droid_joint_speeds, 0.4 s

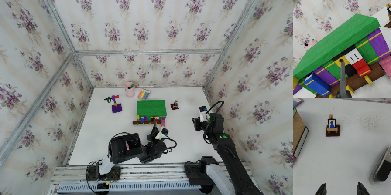R joints -3 45 33 -26 -8 -7, 277 -293 179, 80 11 -59, 13 -99 0, 43. L joints -74 121 43 63 -73 19, 259 -22 96, 100 -2 -8, -6 -84 -55, 7. Camera -118 48 884, 64 -2 -77, -2 -100 0

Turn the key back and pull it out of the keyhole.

[0.00, 0.00, 0.00, 0.00, 0.00, 0.00, 0.54, -0.02, -0.04, 0.15, -0.10, 0.01, 0.82, 1.00]
